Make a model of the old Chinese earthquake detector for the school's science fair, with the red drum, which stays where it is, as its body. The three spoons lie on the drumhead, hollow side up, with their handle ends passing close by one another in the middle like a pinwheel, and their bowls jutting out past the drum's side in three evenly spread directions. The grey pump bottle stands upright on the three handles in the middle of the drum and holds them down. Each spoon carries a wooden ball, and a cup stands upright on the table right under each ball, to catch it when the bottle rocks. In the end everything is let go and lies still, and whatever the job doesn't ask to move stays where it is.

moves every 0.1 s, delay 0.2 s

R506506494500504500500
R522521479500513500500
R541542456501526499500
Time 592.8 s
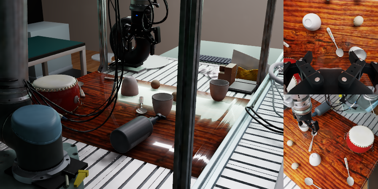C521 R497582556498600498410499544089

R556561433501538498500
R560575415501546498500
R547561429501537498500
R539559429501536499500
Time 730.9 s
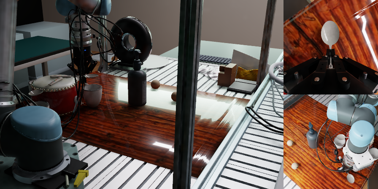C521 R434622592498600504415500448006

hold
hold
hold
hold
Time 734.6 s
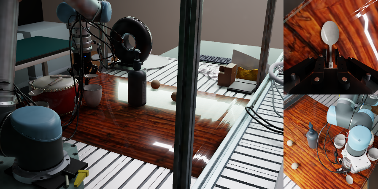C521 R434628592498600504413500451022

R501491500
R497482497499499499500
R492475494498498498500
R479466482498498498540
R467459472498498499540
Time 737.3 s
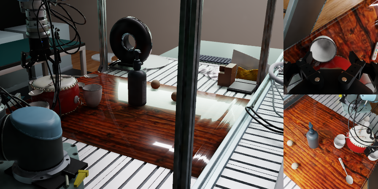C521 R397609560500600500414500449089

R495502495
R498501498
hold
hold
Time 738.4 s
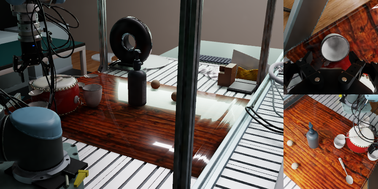C521 R394610558500600501414500449089

R504508506
R503508504
R502508503
R501509501
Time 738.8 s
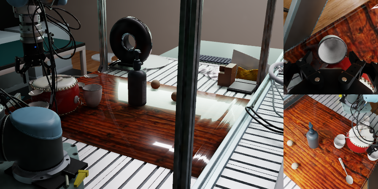C521 R395612559500600501414500449089

R501509500
R501508500
R501507500
R500506500
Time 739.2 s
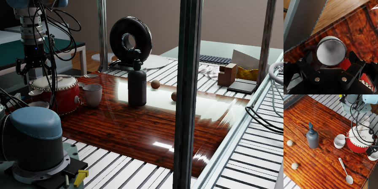C521 R395613560500600501414500449089

R500506500
R500506500
R500506500
R500506500
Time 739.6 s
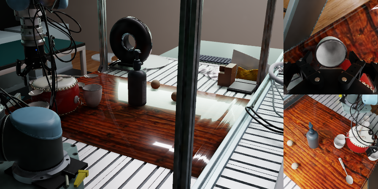C521 R395614560500600501414500449089

R500506499
R500505499
R500505499
R500505500
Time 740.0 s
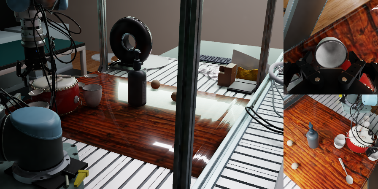C521 R395616560500600501414500449089

R500505500
R500505500
R500504500
R501503499
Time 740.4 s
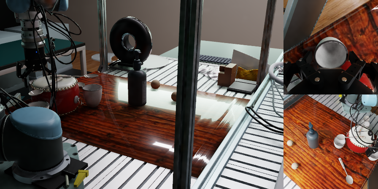C521 R395616560500600501414500449089

R501502499499499500460
R501501499499499500460
R500501500499499500460
hold
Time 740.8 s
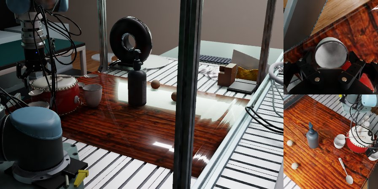C521 R395617560500600501414500448089

R500500501500500500460
R500500500500500500460
R500500500500500500460
hold
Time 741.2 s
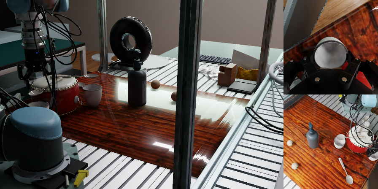C521 R396617560500600500415500448077

R498495502
R497491504
R503486508499500498490
R509483512498500496490
R515481514497501494490
R519480515497501493490
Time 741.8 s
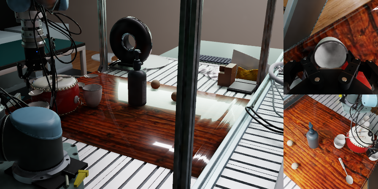C521 R396616560501600499415500448077

R516485512497501494490
R511489509498500496490
R507493505
R503496503
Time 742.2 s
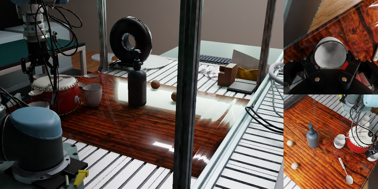C521 R399612563505600497415503448077

R502497502
R501498501
hold
hold
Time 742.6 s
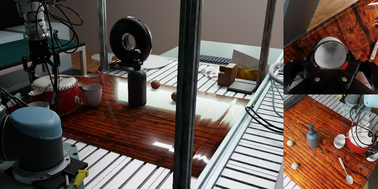C521 R401610564507600496415504448077

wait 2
R500501500
R500502500
R500503500
R500504499501500499490
R500505499
R500505499
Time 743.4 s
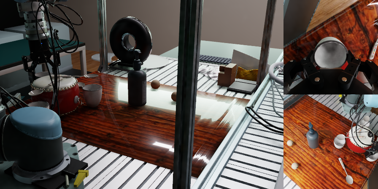C521 R401611565507600496415504448077

R499504499
R500504499500500499490
R500504499
R500505499
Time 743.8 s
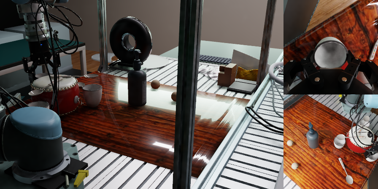C521 R401611564508600496415505448077

R500505498500500498490
R499505498
R499506498
R499506499
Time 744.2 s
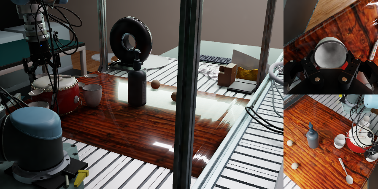C521 R401612564509600497415506448077

R499506499
R499506499
R499506499
R499506499
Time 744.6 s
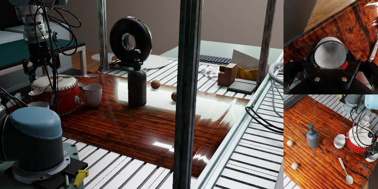C521 R401613564510599497415507448077

R499506499
R500506499
R500506499
R500506499
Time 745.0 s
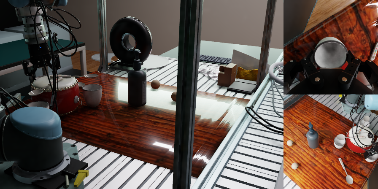C521 R401614564510599497415507448077

R500506499
R500505499
R499505499
R499505500
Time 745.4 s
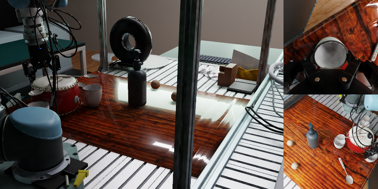C521 R401615564510599497415507448077

R499506500
R500505500
R500505499
R500505499
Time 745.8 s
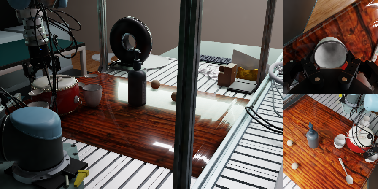C521 R401616564510599497415507448077

R500505499
R500505499
R500505499
R500504499
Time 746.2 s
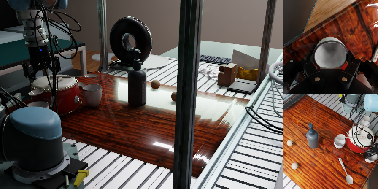C521 R401616564510599497415507448077

R500503499
R500502499
R499502499
hold
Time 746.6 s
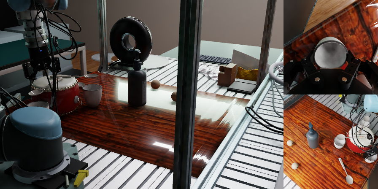C521 R401617564510599497415507448077

hold
R500500500
hold
R500499500
R500498500
R500497499
R500496499
R500496499
R500496500
R500497501
R500497501
R500497501
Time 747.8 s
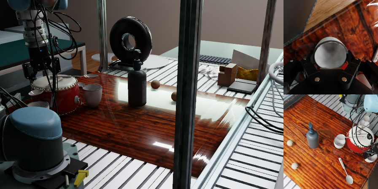C521 R401617564510599496415506448077

R500498501
hold
hold
hold
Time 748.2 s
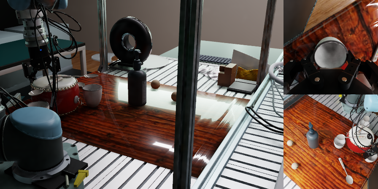C521 R401616564510599496415507448077

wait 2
R500500499500500500514
R500500499500500500512
R500500499500500500512
R500500499500500500512
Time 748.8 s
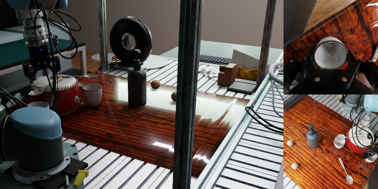C521 R401616564510599497415507448077

R500500499500500500512
hold
R499496500
R499492501
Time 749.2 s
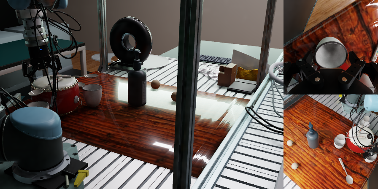C521 R401616564510599497415507448089

R498482502
R497472503
R498458506501500503500
R499446509503500507500
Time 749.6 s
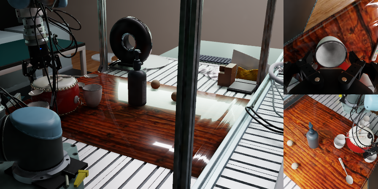C521 R401614564510599496415507448089

R509442516502500507460
R519441523502500505460
R518455520501500503460
R515470515
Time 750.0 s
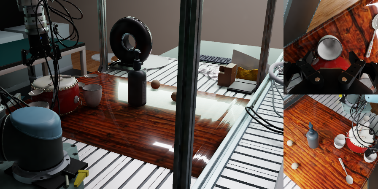C521 R402601567505600498415503448089

R509484509500500501460
R505492505500500500470
R502496503500500500481
R501498502500500500481
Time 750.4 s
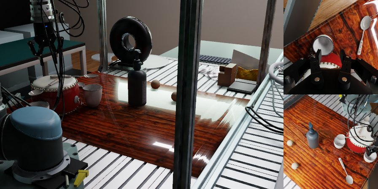C521 R405594570504600499415503448049

R500500501500500500490
hold
hold
hold
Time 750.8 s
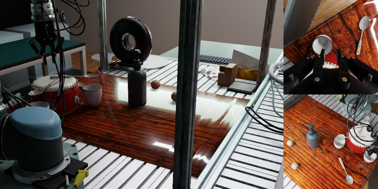C521 R406594570504600499415503448031

R515517517
R552555551500500502500
R592593578501500504500
R585586570501500504500
R566567551501500503500
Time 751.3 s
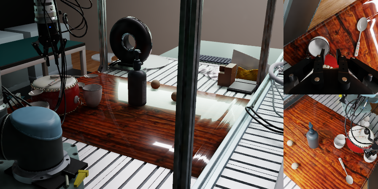C521 R410598575504600499415503448031

R560559539
R540540524
R528528515
R516516508
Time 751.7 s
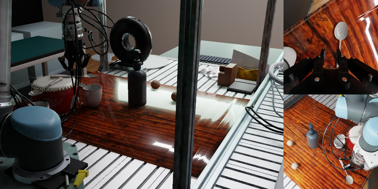C521 R429616589501600500415501448031

R508509504
R504504501
R501503500
hold
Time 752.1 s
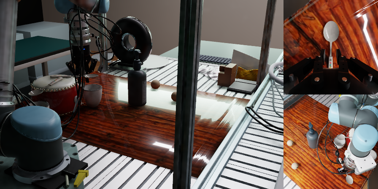C521 R434622592501600500415501448031

hold
hold
hold
hold
